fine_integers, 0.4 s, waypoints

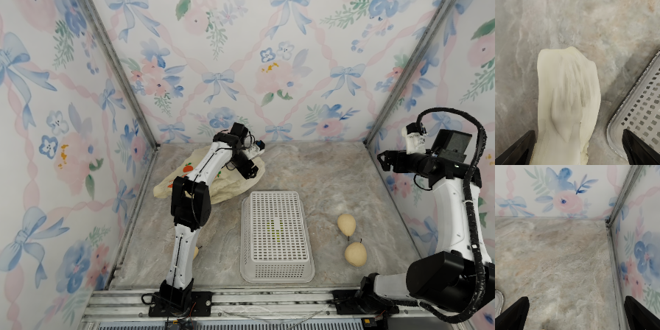R 375 -414 307, 79 1 -61, 2 -100 1, 91. L 479 78 123, 24 -34 -91, -83 -56 -1, 86. Camera -114 80 865, 64 0 -77, -1 -100 -1
37516,-41430,30715,28112,357,13903,9063,47851,7803,12327,25551,-13657,5664,8621

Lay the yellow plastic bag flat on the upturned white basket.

37510,-41428,30711,28119,377,13908,9096,51447,3779,3522,26179,-12283,5817,8680
